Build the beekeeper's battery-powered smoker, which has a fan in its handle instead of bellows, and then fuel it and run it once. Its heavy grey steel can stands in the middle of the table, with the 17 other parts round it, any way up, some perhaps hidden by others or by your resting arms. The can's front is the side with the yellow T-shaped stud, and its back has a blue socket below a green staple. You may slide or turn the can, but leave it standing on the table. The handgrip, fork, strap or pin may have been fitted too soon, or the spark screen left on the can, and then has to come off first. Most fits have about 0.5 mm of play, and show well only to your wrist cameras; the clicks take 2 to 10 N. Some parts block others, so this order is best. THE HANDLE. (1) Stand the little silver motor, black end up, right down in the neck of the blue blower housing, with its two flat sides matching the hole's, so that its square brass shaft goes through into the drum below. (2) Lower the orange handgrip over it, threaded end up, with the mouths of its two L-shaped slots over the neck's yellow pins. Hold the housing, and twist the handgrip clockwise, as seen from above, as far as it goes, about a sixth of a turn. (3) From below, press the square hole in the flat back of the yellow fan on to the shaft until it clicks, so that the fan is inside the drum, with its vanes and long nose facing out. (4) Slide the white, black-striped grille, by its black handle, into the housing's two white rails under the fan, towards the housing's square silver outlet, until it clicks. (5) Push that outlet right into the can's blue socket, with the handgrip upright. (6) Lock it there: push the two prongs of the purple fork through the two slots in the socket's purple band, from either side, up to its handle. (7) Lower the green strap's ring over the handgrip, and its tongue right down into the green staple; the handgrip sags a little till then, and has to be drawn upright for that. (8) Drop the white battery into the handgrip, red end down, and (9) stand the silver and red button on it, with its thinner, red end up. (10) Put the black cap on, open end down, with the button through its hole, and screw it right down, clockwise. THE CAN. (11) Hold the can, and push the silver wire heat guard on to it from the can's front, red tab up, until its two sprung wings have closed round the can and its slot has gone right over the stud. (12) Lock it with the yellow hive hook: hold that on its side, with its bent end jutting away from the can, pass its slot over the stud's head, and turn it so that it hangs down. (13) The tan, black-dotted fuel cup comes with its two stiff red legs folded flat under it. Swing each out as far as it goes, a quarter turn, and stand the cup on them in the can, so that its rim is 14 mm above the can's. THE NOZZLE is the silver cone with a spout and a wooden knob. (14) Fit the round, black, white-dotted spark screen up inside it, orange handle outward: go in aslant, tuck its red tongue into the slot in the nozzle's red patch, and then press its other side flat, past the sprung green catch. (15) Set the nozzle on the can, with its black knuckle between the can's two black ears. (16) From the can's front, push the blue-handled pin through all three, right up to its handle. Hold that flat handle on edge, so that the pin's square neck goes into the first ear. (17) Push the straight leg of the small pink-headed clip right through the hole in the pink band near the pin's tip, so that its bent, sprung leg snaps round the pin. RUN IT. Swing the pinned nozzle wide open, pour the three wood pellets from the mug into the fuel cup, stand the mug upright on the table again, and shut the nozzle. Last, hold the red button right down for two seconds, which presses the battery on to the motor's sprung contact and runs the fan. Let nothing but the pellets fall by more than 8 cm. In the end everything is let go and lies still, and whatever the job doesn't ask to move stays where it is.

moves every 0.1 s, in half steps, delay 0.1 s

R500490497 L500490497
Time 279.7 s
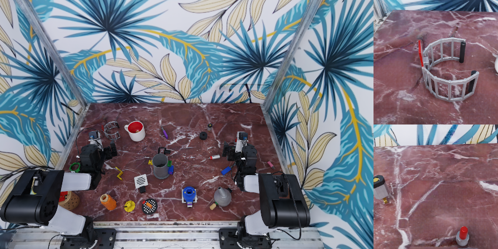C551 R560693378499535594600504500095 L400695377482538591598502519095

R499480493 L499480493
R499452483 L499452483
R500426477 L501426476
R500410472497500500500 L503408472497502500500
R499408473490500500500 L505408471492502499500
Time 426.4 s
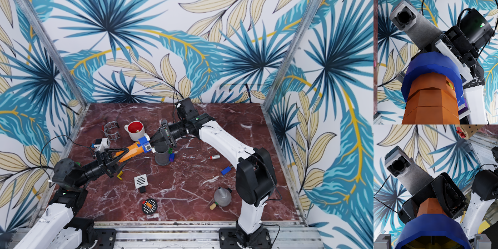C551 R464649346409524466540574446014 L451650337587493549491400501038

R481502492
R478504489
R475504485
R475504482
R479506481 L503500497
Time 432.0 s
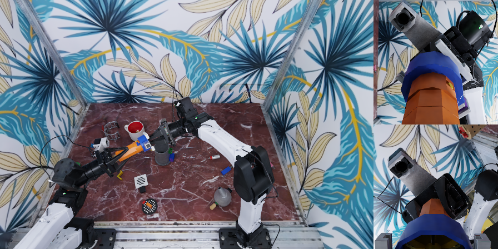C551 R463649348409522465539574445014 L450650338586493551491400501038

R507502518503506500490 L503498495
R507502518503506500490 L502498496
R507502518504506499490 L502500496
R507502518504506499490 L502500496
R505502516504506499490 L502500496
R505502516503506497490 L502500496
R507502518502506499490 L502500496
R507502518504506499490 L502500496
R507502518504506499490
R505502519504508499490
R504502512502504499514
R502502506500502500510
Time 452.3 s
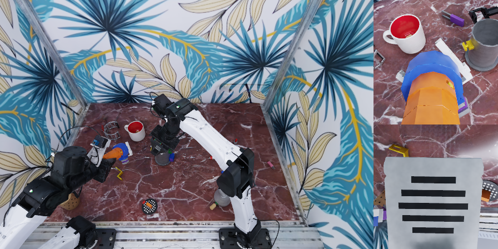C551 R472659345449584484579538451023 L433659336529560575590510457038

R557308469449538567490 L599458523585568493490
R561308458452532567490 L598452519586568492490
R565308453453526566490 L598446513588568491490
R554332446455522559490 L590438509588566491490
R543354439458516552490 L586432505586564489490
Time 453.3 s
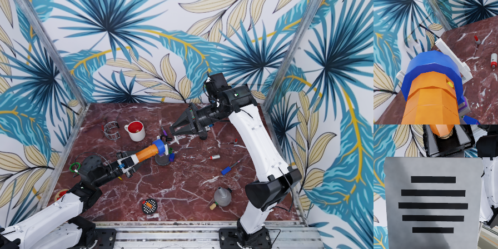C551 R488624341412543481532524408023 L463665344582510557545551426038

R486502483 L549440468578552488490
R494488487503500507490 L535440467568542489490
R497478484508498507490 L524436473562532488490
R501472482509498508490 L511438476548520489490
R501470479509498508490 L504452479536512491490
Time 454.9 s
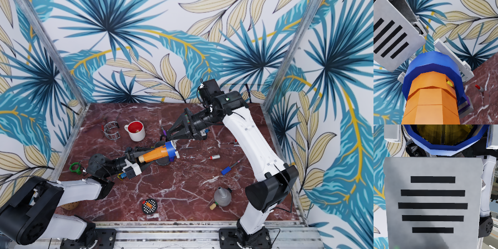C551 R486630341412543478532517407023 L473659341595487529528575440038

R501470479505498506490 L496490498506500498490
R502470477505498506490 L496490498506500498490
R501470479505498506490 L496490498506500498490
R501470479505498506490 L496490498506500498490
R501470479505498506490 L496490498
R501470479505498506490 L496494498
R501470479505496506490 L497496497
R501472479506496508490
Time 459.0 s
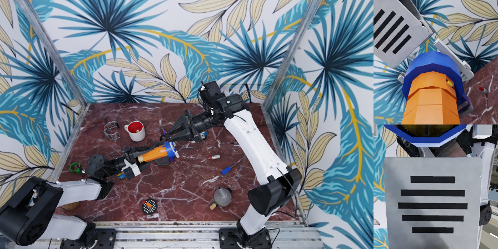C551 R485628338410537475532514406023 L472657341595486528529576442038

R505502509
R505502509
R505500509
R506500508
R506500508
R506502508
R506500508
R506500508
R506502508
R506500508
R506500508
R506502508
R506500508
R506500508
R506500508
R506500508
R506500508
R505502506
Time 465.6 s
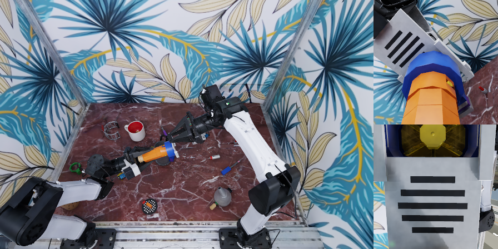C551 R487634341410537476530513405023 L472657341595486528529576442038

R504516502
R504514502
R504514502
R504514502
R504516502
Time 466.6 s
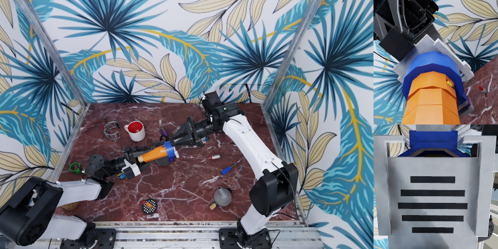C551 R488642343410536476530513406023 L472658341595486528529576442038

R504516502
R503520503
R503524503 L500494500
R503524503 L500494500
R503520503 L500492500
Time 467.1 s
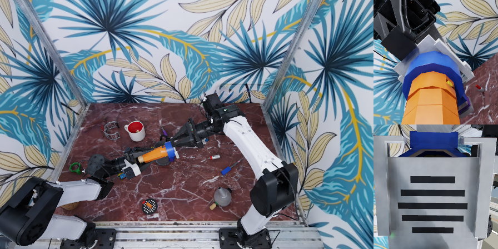C551 R488643343409534476530514406023 L472659341595487529528575441038

R501518504 L500490500
R501516504501500494490 L500488500
R501516504501502494490 L500488500
R501516504501502494490 L500488500
R501516504501502494490 L500490500
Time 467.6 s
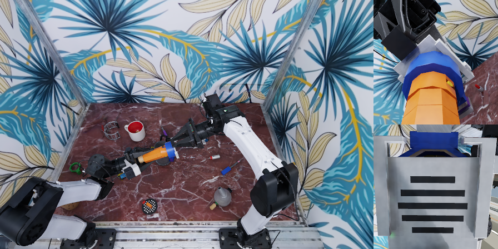C551 R488644343409534476530515406023 L472659341595487529528575440038

R501516504499502493490 L500488500506500498490
R501516504499502493490 L500488500
R501516504499502493490 L500488500
R501516504499502493490 L500488500
R501516504499502493490 L500488500
R501516504499502493490 L500488500
R501516504499502493490 L500488500
R501520504499502493490 L500490500
R502524506499502493490 L500490500
R502522506501502494490 L500490500
R504516505 L500496503
R501516504 L501494502
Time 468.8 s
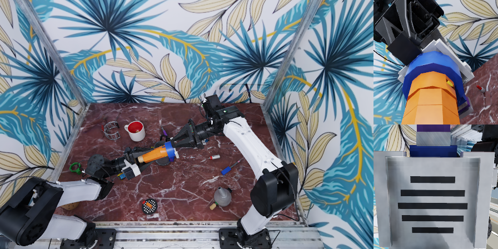C551 R488645343409535476530515406023 L472658341595487529528576441038

R503516503 L501494502
R503516503 L501494502
R503514503 L501494502
R503514503 L500494500
R503514503 L500492500
R503514503 L500494500
R503514503 L500494500
R501512502 L500492500
R501512502 L500492500
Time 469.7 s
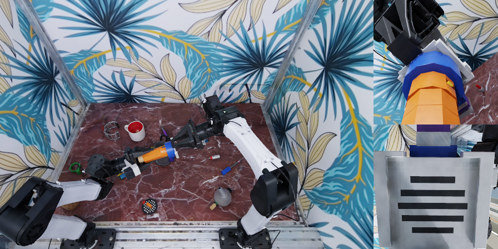C551 R488645343409534476530515406023 L472659341595487529528576441038

R501510502 L500492500
R501508502 L500490500
R501508502 L500490500
R501508502 L500490500
R501508502 L500490500
R501508502 L500490500
R501508502 L500490500
R501508502 L500490500
R501508502 L500490500
R503508503 L500490500
R501506502 L500490500
R500504500499500498490 L500490500
L500492500
L500492500
L500492500
L500492500
L500492500
L500492500
L500492500
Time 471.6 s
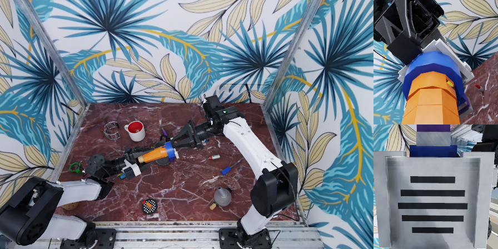C551 R488646343409534476530515406023 L472659341595487529528576441038

L500492500
L500492500
L498492501
L498492501
L500492500
L500492500
L500492500515498503490
L499492498528496506490
L500492497540496509490
L500490497548494512490
L500490497539496510490
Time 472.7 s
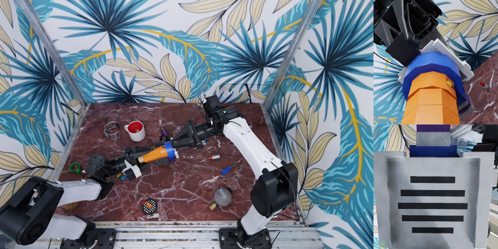C551 R488645343409534476531517406023 L472659341595487529527581448038

L502490496529498507490
R501502502493502498490 L501492494522500505490
R502504499492502496490 L501492494521500504490
R502504499492502496490 L501492494519500505490
R502504499492502496490 L502492493519500505490
R502504499490502498490 L502492493519500505490
R502504499490502498490 L501492494519500505490
R502504499490502498490 L501492494519500505490
R502504499490502498490 L501492494519500505490
R502504499490502498490 L501492494519500505490
R502504499490502498490 L501492494519500505490
R502504499490502498490 L502492493519500505490
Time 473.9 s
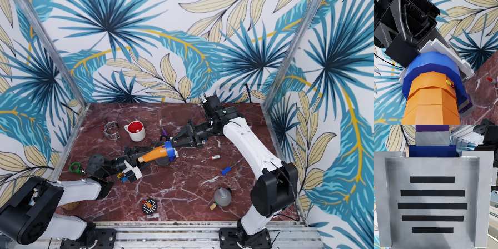C551 R488645343409534477531520407023 L472658342595487530526585454038

R502502499492502496490 L502496496510500502490
R502502499492502496490 L500498500501500502490
R500502497492502496490
R500502497493502498490
R502502496493502498490
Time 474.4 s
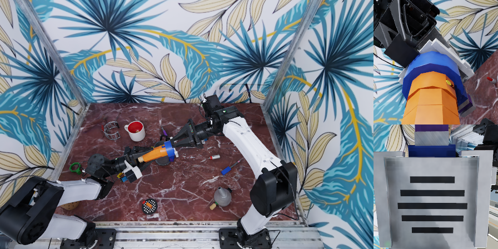C551 R488645344409535476531519407023 L472659342594487530526585454038

R502502496493502498490
R502502496493502498490
R502502496494502499490
R502502496
R502502496
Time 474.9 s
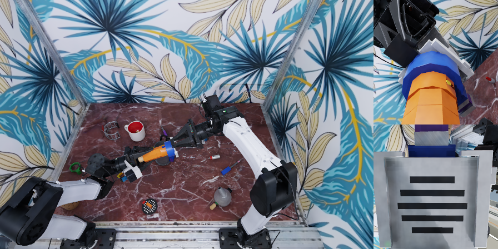C551 R488646344409535477531518407023 L472659342595488530526584453038

R502502496494502499490
R502502496494502499490
R502502496493502498490
R502500496493502498490
R502500496493502498490
R502502499497500500516
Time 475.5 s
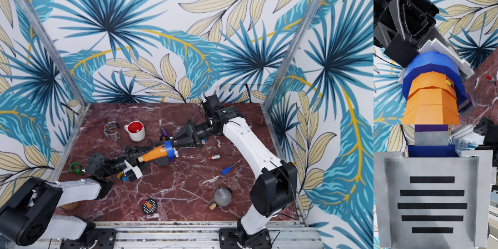C551 R488646344409535477531519407023 L472659342595488530526585454038

R500502503500500500516
R500500503503498500511
R496500508513498503500 L500504497490504498490
R498500510513498503500 L500504497489504496490
R498500510515496503500 L500504497489504496490
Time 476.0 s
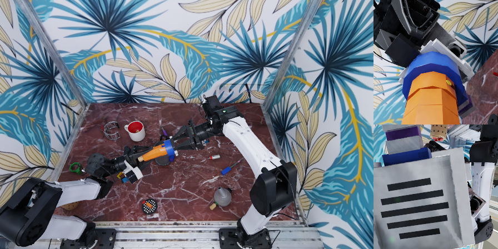C551 R488646343409535475530512405037 L471658342594487531525588460038

R498500510515496503500 L500504497489504496490
R498500510517496505500 L500504497489504496490
R498500510518496503500 L500504497489504496490
R498500510518496503500 L500504497489504496490
R498500510518496503500 L500504497492502496490
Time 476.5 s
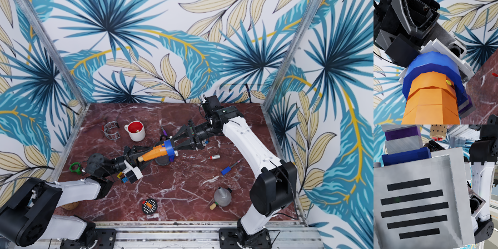C551 R488646343409534475530511405037 L471658342594487531526587459038

R498500510518496503500 L500504497493502498490
R498500510518496503500
R498500510517496505500
R498500510515498503500
R498500507511498501500
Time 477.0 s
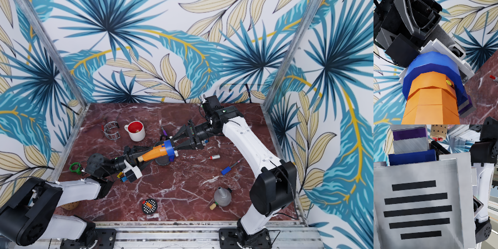C551 R488646343410535475531513406037 L471658342594487530526586456038

R498500507508500501500
R498500507508500501500
R498500507507500502500
R498500507508500501500
R498500507507500502500
R499500506507500502500
R499500506507500502500
R499500506506500501500
R499500506506500501500
R499500506506500501500
R499500506507500502500
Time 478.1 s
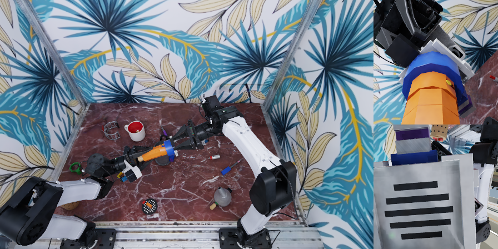C551 R488646343410535475531514406037 L471658342594487531527586456038

R499498506508500501500
R499498506508500501500
R506496508507500502500
R512492508507500502500
R530486512508500501500
R547478516508502501500
R559476509519498498500
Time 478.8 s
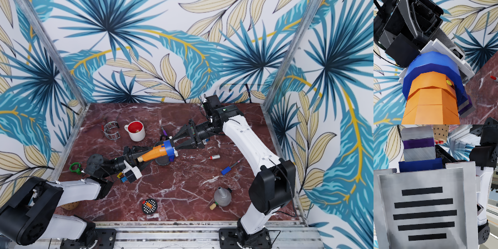C551 R491648345410538477531514406037 L471656341594484529527587459038

R554458487530488502500 L501524514487496506490
R549454471552480497500 L500536523478494508490
R545464464562476491500 L500536523476494509490
R547474462574472484500 L500536523476494509490
R551472461583468479500 L500536523476494509490
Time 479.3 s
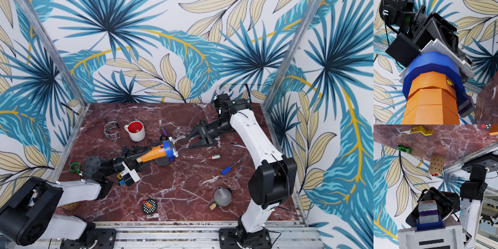C551 R503653348419556481537525411037 L472653339595480526528589465038

R556474465585466475500 L503542526474494513490
R560482469584464470500 L506546526473494514490
R564486477583462466500 L514554527470494524490
R566486483581462463500 L520560528467494532490
R570478487579460461500 L528570529466494543490
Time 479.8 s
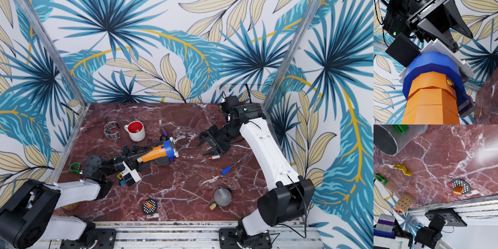C551 R516656343441580497563544436037 L472653339595483525525590466038

R573474492578458457500 L532584530462494551490
R576470495575458452500 L535604534457492561490
R579468495572456449500 L534622532453490569490
R582464496567456446500 L534632526452488577490
R583460495564456443500 L532636520453488585490
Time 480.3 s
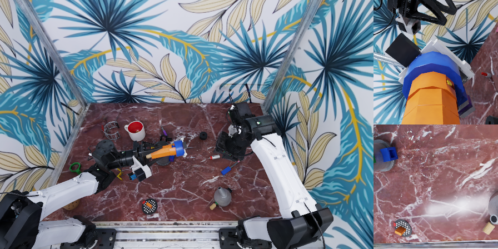C551 R534657340471594519589533469037 L481655342597505525505593462038

R579456495557460446500 L533644515452490593490
R574456496551464448500 L529658510449490603490
R552458501543470460500 L525670503448492611490
R534462504534476472500 L518670493449492616490
R509464505526480487500 L507664487452494616490
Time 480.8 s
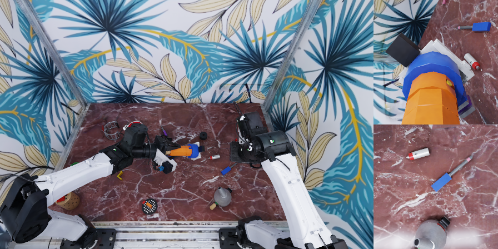C551 R550655338502592538600501492037 L496666349584548525468581452038

R495468507521484501500 L494656479454494617490
R484470505519488508500 L481642474455494613490
R480470504517488512500 L470632470457494612490
R477470503517490515500 L457620463459494605490
R476470502517490515500 L445608457460494600490
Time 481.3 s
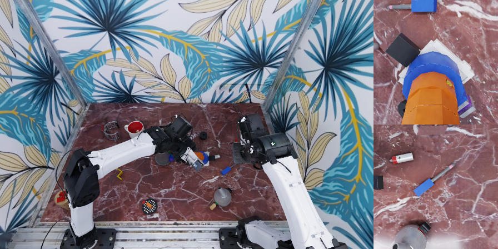C551 R554655338509591541600492496037 L512683354549585518435550443038

R476470502518490516500 L430594451461494591490
R476470502518490516500 L421582450463494584490
R474470503517490517500 L410568446464494573490
R474470503517490517500 L402558446466494566490
R474470503517490517500 L397548442467494558490
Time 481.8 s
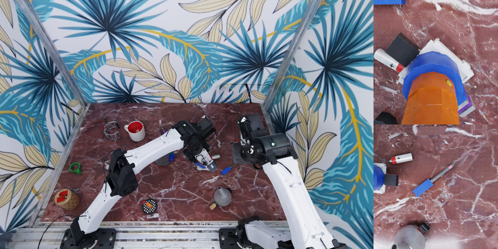C551 R554655338509591541600492496037 L518693356523596513424526440038

R474470503515490516500 L402540446469494551490
R474470503515490516500 L409536448472496545490
R474470503517490517500 L417534451474496541490
R474470503517490517500 L421536453475496539490
R474470503517490517500 L424536454475496539490
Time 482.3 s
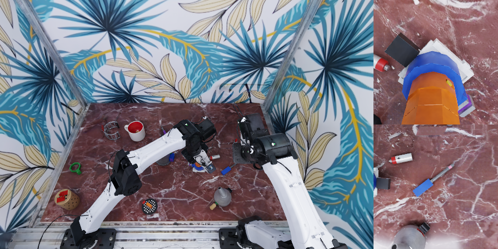C551 R554655338510591541600492496037 L514694354516598511423519439038

R474470503517490517500 L424536454475496539490
R474470503517490517500 L424536454475496539490
R476474502515490516500 L425534455473496537490
R478482502510492512500 L427534454475496536490
R483490504505494509500 L428532455476496534490
